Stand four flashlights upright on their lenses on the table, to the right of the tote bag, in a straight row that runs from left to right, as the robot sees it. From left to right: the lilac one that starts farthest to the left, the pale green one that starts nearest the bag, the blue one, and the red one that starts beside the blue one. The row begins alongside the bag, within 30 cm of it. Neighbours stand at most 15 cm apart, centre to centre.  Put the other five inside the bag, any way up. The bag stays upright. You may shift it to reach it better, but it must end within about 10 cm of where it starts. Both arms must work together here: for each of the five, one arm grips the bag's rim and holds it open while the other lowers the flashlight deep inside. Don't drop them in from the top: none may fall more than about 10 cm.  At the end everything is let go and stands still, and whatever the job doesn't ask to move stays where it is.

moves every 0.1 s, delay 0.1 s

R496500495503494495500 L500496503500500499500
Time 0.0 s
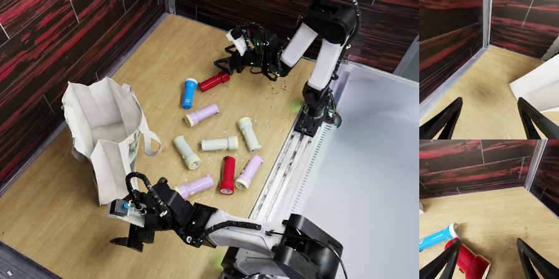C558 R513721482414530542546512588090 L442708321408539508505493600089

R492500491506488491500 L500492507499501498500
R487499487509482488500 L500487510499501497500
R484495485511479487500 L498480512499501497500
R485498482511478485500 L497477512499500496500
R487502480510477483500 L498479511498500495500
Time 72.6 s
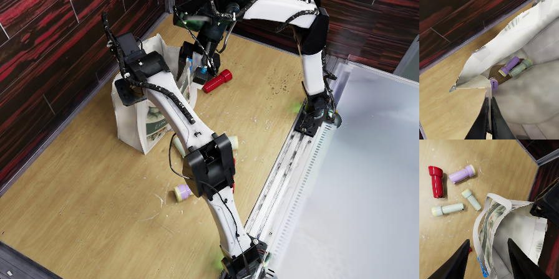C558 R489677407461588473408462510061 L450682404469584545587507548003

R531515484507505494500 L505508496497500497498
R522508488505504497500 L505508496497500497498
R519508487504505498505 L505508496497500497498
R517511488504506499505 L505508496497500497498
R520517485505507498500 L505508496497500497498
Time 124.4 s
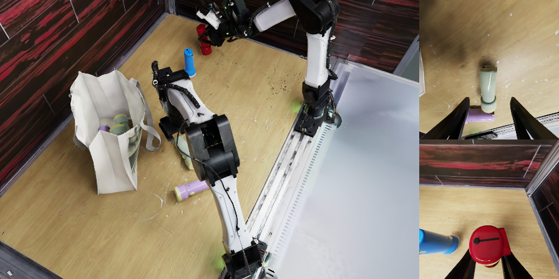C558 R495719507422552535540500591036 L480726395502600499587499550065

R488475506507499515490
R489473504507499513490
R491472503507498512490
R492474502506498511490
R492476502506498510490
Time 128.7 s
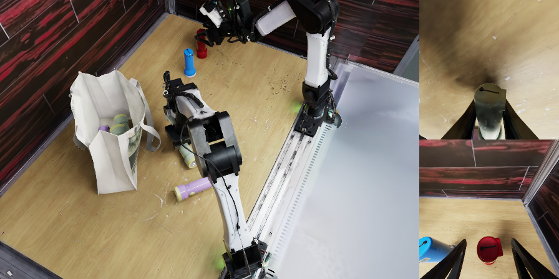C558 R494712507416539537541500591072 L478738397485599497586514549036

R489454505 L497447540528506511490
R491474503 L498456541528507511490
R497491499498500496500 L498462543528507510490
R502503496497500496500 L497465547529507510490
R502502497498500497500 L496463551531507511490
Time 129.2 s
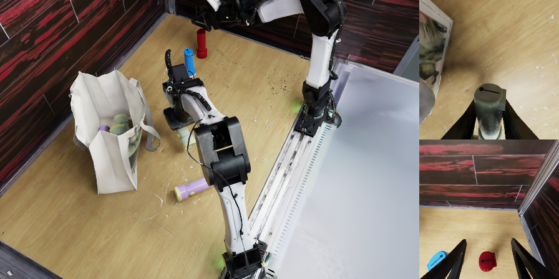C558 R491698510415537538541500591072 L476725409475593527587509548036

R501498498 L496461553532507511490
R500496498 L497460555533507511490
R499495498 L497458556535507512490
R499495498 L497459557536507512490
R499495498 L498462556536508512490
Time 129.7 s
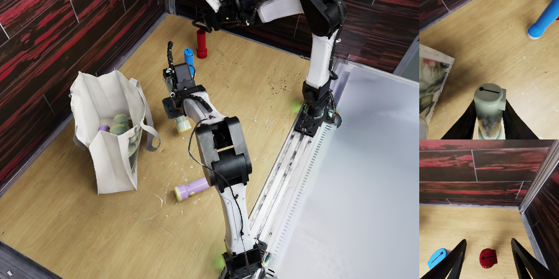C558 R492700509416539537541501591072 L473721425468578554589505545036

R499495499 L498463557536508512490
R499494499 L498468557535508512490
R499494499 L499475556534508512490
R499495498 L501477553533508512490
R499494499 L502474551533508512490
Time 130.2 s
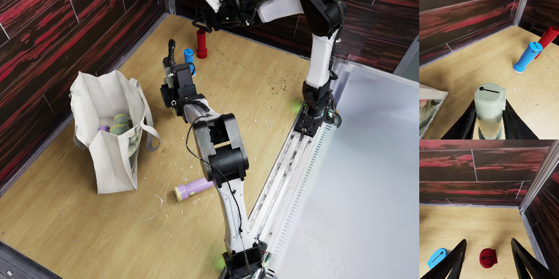C558 R492700509416539537541501591072 L469717442464552578591501541036

R499494499 L504469539528507509490
R499494499 L504461537528507509490
R499494498 L504453536528507510490
R499494498 L504452536529507510490
R499494499 L505460527524506508490
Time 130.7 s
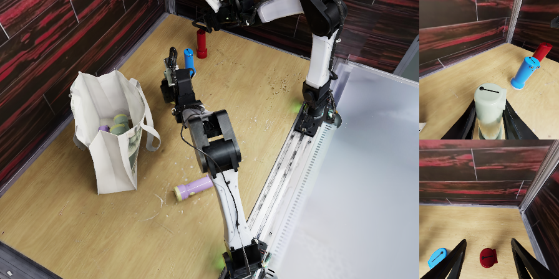C558 R492700509416540537541501591072 L468718454465531589593500536036

R499493500 L507471520520505507490
R500493500 L507476516518505507490
R499493500 L507477515518505507490
R499493500 L507478513517505506490
R499493500 L507477512517504506490
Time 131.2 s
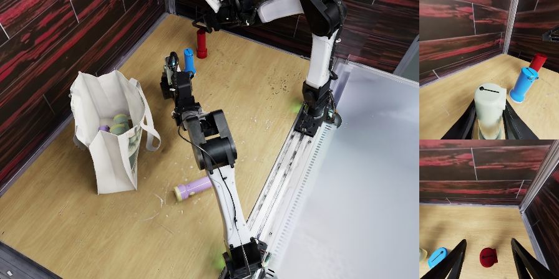C558 R492700509416540537541501591072 L467718460467518593594499534036

R499493500 L507475512517504506490
R499493500 L506475511517504507490
R499493500 L507474509515504506490
R499492500 L508473506513503505490
R500494500 L507472504511503504490
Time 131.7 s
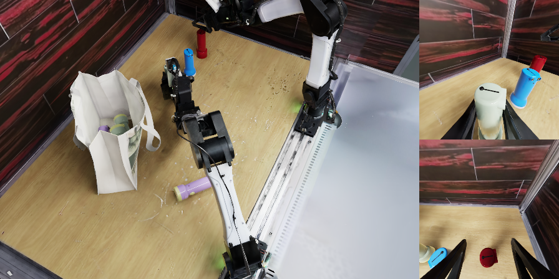C558 R492700509416540537541501591072 L467720463468510594595499533036

R500495500 L507471504511503504490
L507473504510503504490
L507474504509503503490
L507475504509503503490
L507475504509503503490
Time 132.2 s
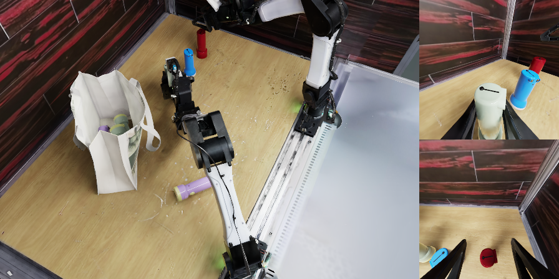C558 R492699509416539537541501591072 L467719463468508594595500532036

L508475504509503503490
L507475504509503503490
L508475504509503503490
L507475504509503503490
L507475504509503503490
L507475504509503503490
L507475504509503503490
L507476504509503503490
L507477503508503503490
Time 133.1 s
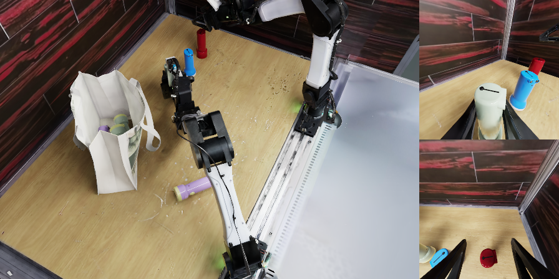C558 R492698509416539537541501591072 L467718463468506595595499532036

L506482502506502502490
L505486502505501502490
L505487501505501502490
L505488501505501502490
L505488501504501502490
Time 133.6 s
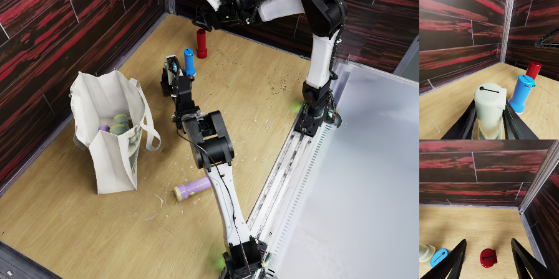C558 R492698509416539537541500591072 L467716463469503595595499531036

L505489501504501502490
L505490501503501501490
L505490501503501501490
L505497501503501501490
L505505501503501501490
L505512501503501501490
L505518501503501501490
L505519501503501501490
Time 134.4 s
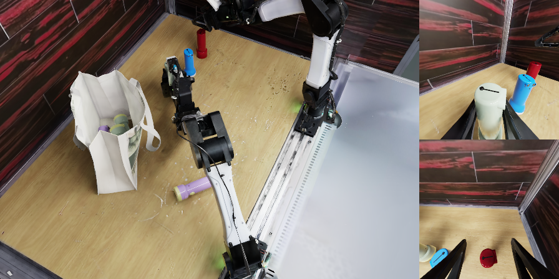C558 R492698509416539537541500591072 L467718463469502595595499531036

L505514501503501501490
L505506501503501501537
L505506501502501501537
L505506501501501500532
L505505501
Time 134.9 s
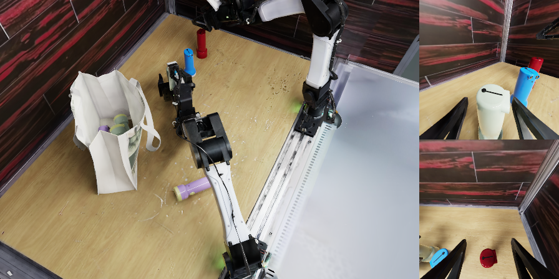C558 R492698509416539537541500591072 L467722464469500595595499531071

L505504501
L505504501
L505505501
L509500487497502501500
L514496474494502503500
L514495473493502503500
L514480470495503505500
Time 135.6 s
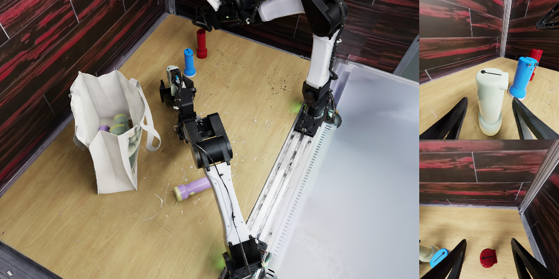C558 R492698509416539537541500591072 L469728459470506595595501530071

L514469467498505506500
L516474459496506506500
L511477469498505505500
L510484469496507506500
L509490465493507507500
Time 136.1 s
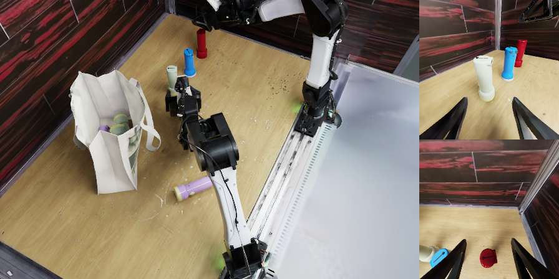C558 R492698509416539537541500591072 L476726447476514596597507524071

L510495456490508507500
L511493454487510509500
L513493454484512510500
L511495466487510508500
L512498467484511508500
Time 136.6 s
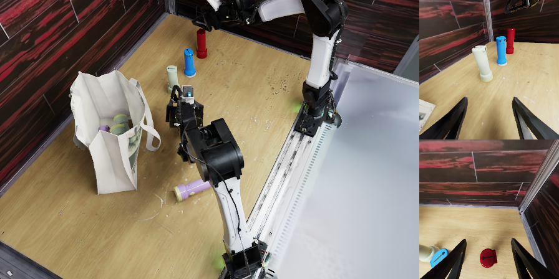C558 R492698509416539537541500591072 L479725432484525595598519512071

L513504464481512508500
L514506456476513508500
L513503454475514509500
L514503454474515509500
L517508452473516508500
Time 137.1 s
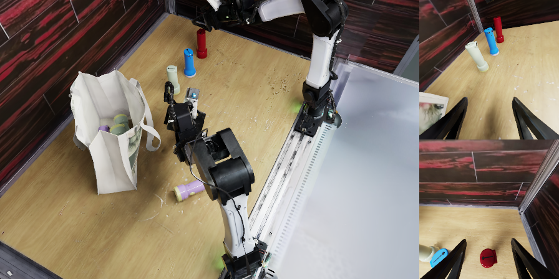C558 R492698509416539537541500591072 L481721421492542591595531494071

L518512450472517507500
L517510450472517507500
L516505450473517507500
L517502450474516508500
L518502448474516508500
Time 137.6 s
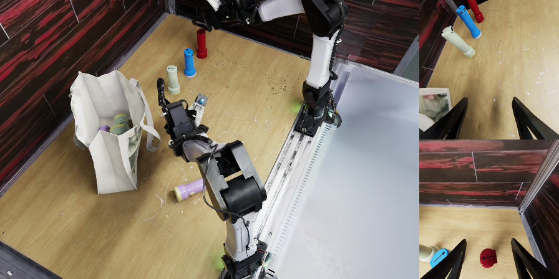C558 R492698509416539537541500591072 L485721407501566575587537467071

L518504446473516508500
L516506445472515509496
L515506444472514509500
L515505443472514510495
L515503443472514510500
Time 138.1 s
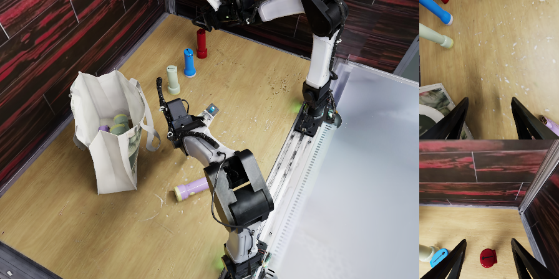C558 R492698509416539537541500591072 L488722392504584554574534442068

L516501444473514510500
L516499444473514510500
L515498443472513510500
L514497443472513510500
L510497454479509508500
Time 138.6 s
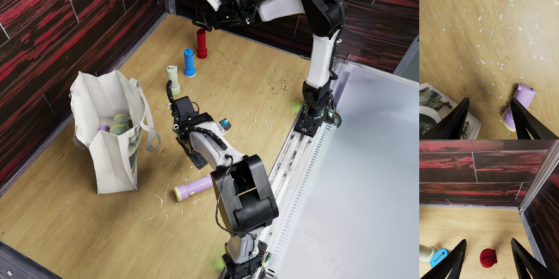C558 R492698509416539537541500591072 L492722378499596528559524422066

L508497456480508507500
L507497458481508507500
L508498460481508506500
L507497467486506505500
L505499471487505503500
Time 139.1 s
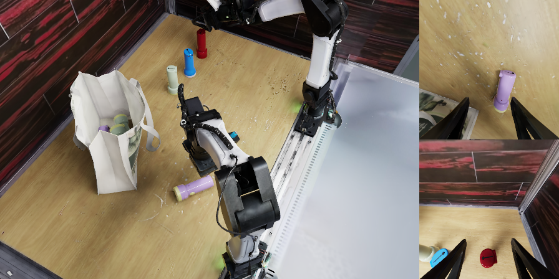C558 R492698509416539537541500591072 L495723369492599510548513413066

L504501474488505502500
L505503474488505502500
L505505475488505501500
L506508475487505501500
L506510474486505500500
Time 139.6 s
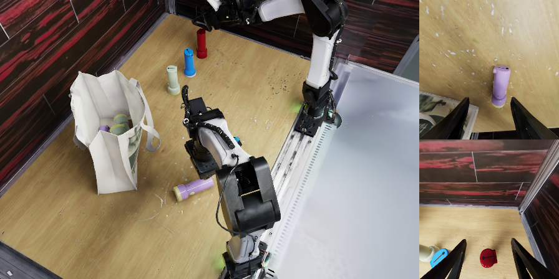C558 R492698509416539537541500591072 L494723367488599505542510410066

L506511474486504500500
L506509474487503499500
L506507475489502499500
L506506476490501499500
L507506476490501498500
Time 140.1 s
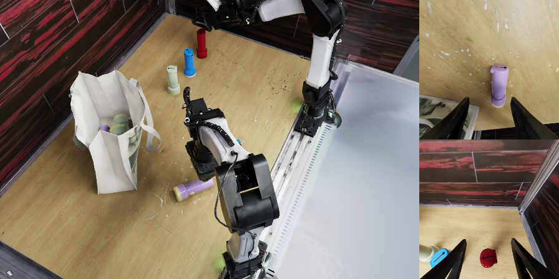C558 R492698509416539537541500591072 L494724366486599502539507408066

L507506476490501498500
L507506476490501498500
L507506477490501498500
L507506477490500498500
L507506476490500498500
L507506476490500498500
L507505477490500498500
L507505477490500498500
L507505477490500498500
L507505477491500498500
L507505477491500498500
L506505479492500498500
L505503481493500499500
L505503482493500499500
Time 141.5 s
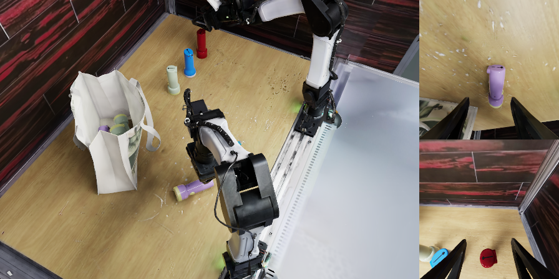C558 R492698509416539537541500591072 L495725364487599499538504408066

L505503482493500499500
L505503482493500499500
L505503483493500499500
L505503483493500498500
L505503483493500498500
L505503483493500498500
L505503483494500498500
L504518486494499498500
L503532490495497499500
L502530493496497499500
L500530496498497500500
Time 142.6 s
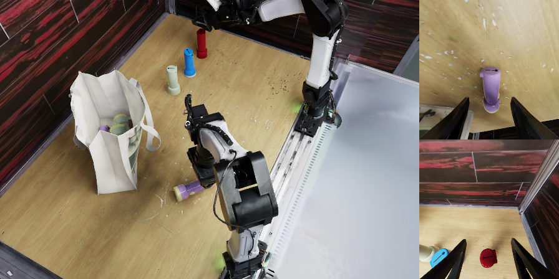C558 R492698509416539537541500591072 L496730361488599494538499408066

L498528499
L498528498
L498528497
L497518498500498501460
L498509498500498501460
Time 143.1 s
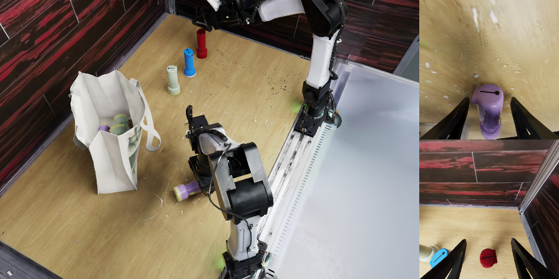C558 R492698509416539537541500591072 L496741361488599493539498408057

L498503497500498500460
L499502495499498500465
L500502494499499500465
L500502494498499500465
L499489499503494500490
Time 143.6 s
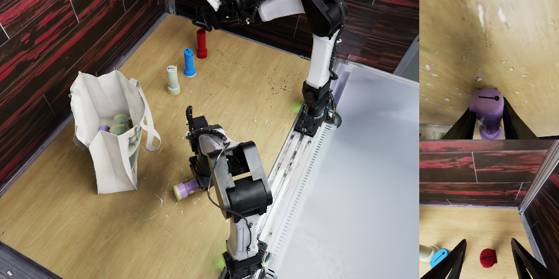C558 R492698509416539537541500591072 L495742362487599494539500408036

L498475504509490501490
L495466514514485500490
L492459522519482500490
L489461529521481498490
L488467531522480497490
L488470534523480496490
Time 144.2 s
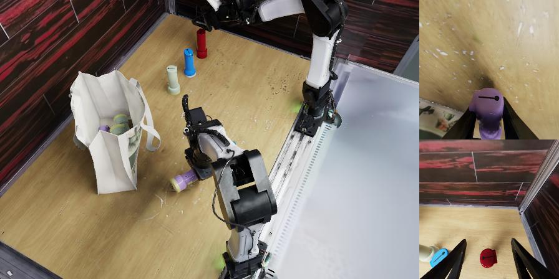C558 R492698509416539537541500591072 L493733369486599508552514416036

L487470538524480496490
L486468542526480496490
L485467544527480497490
L484468544527480497490
L483468544528480497490
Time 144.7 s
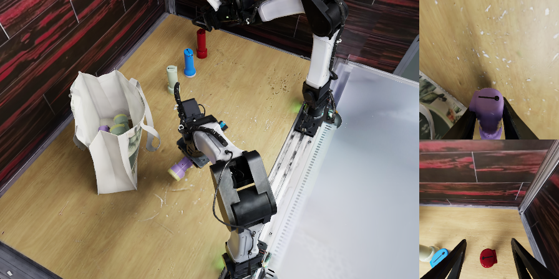C558 R492698509416539537541500591072 L489727380486595527570529434036

L482468546528480497490
L481469547529480497490
L480470548529480497490
L479472548529480497490
L479473548529480497490
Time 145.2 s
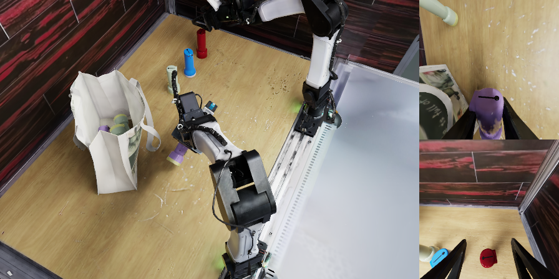C558 R492698509416539537541500591072 L484721393481586547583540461036

L478472548529480497490
L476471547530479498490
L474470546530479499490
L474468546531479499490
L475467546531480499490
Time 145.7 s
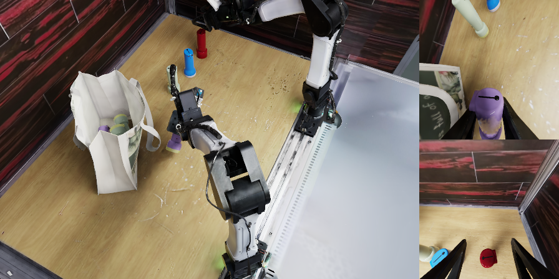C558 R492698509416539537541500591072 L478720406472574561590542491036

L475466547532480500490
L474464546533480500490
L473464544533480500490
L472463543534480500490
L470461541534479500490
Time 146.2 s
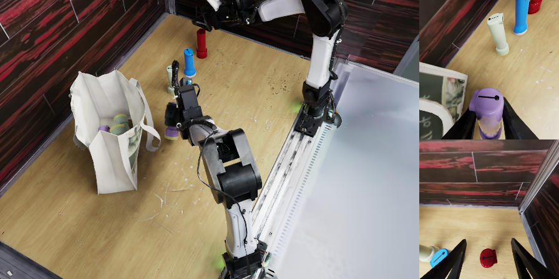C558 R492698509416539537541500591072 L472719419460559570590537520036

L471460540534479500490
L471460538534480500490
L471460535534480500490
L477463524528485501490
L479466520526485501490
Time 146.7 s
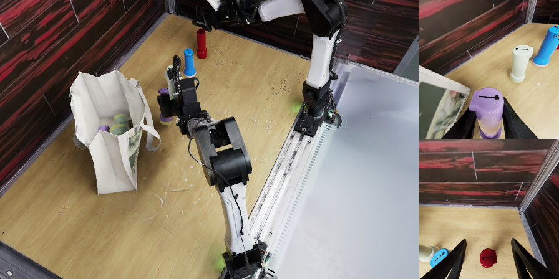C558 R492698509416539537541500591072 L463717432445540573584526548036

L481469518525486501490
L482470519525487501490
L487473514521490501490
L489477509519492500490
L491478508519493501490
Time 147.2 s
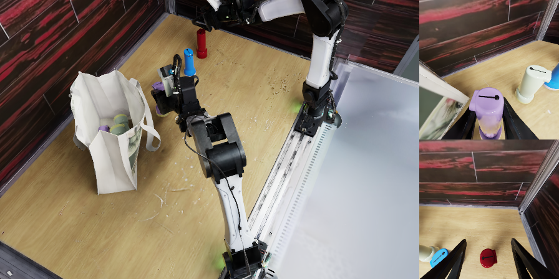C558 R492698509416539537541500591072 L458716438436529571577517562036

L492480508519493501490
L492482508518494501490
L493483508518494501490
L493480508519494501490
L494478507517495501490
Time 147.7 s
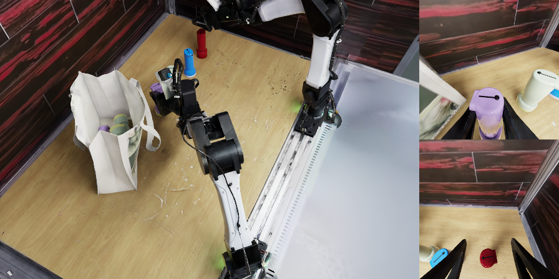C558 R492698509416539537541500591072 L456719439433524570574509567036

L495476505515496501490
L496475504513497502490
L496474504512497502490
L497476504511498502490
L497478504510498502490
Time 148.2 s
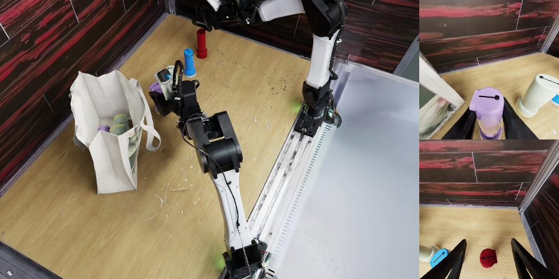C558 R492698509416539537541500591072 L456719440431520570572505569036

L497478503510498502490
L497479503509498502490
L497479503509498502490
L497479503509498502490
L497479503509498502490
L497479503509498502490
L498481503509498502490
L499486502507499501490
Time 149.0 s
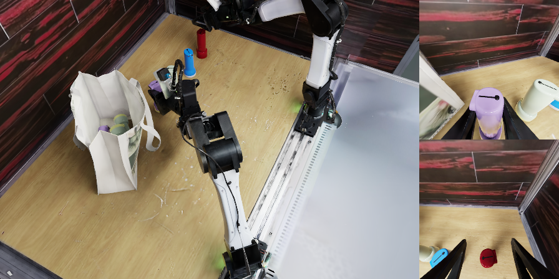C558 R492698509416539537541500591072 L455716441431517570571503570036

L500492501504499501490
L500497501
hold
hold
hold
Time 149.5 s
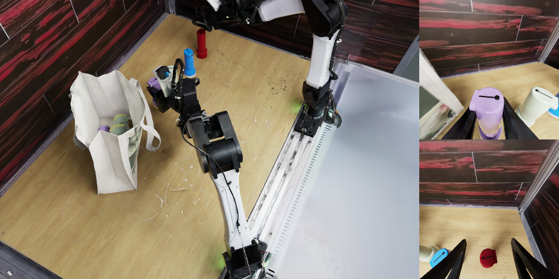C558 R492698509416539537541500591072 L455713441430513570570501571036

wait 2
L501508500
L500515500
L500522500
L500525499
L500523499
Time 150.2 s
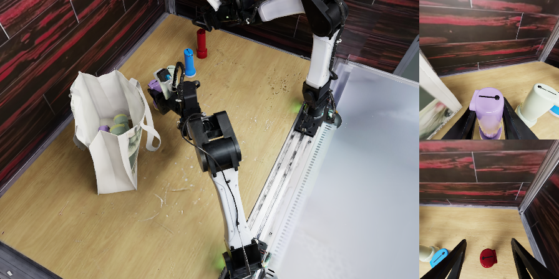C558 R492698509416539537541500591072 L455718441430513570570500571036

L501520498
L501512498500500500537
L501512497498501499537
L501512497497501499532
L501512497497501499500
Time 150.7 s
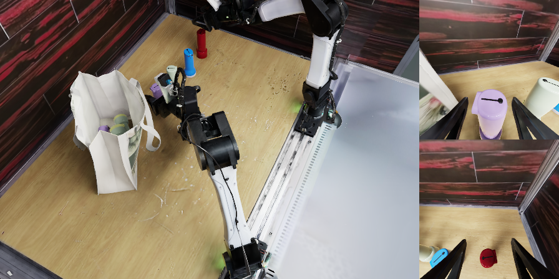C558 R492698509416539537541500591072 L455721442429510570570499571070

L501513497496501499500
L501514497496501498500
L501515497495501498500
L511509488495501498500
L521503479495502499500
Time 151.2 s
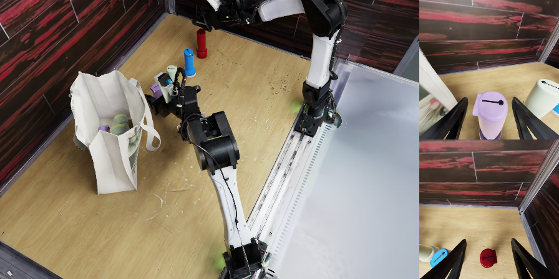C558 R492698509416539537541500591072 L455720442429509570570498571071

L530506470495502499500
L535497467
L531487471
L531479477504503501500
L528476484503504501500
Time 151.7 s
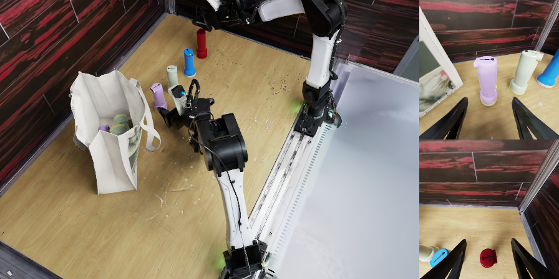C558 R492698509416539537541500591072 L467726432432515572573502569071

L526474488503505500500
L519477491502504500500
L520474495501506500500
L524470498499509500500
L520476498498508500500
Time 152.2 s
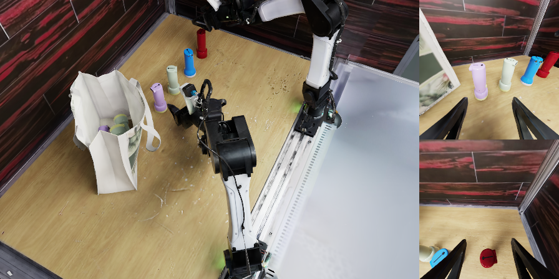C558 R492698509416539537541500591072 L476718430436511576576499565071

L514486497497506499500
L507501495495504499500
L503510494493503499500
L503510494493503499500
L503509494493502499500
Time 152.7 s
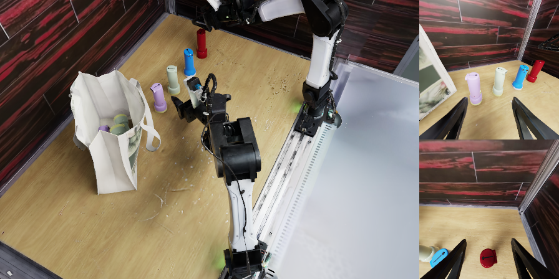C558 R492698509416539537541500591072 L480711431439508579579497561071

L502509494494502499500
L502508494494502499500
L502507494494502499500
L502507494494502499500
L502507494495502499500
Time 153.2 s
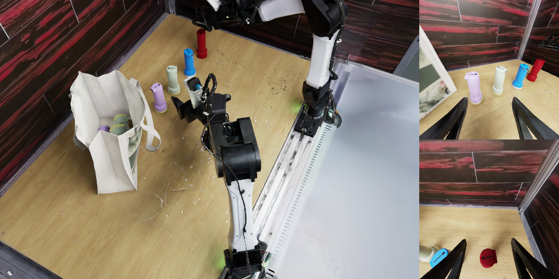C558 R492698509416539537541500591072 L480712431439509579579498561071

L502506494495502500500
L502506494495502500500
L502506494495502500500
L502506494495502499500
L502506494495502499500
L502504494496502499500
L501501495497502500500
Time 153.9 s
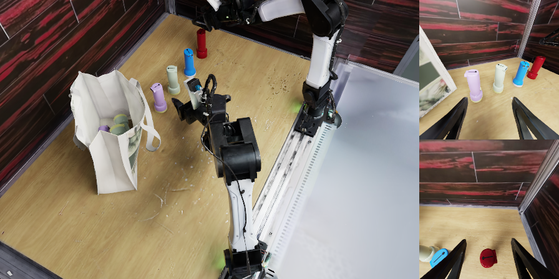C558 R492698509416539537541500591072 L480713431440511579579499561071

L501500495497501500500
L501499495
L500499495
L500499495
L500499496
L500499495
L500499495
L500499495
L500499495
L500499496
L500499497
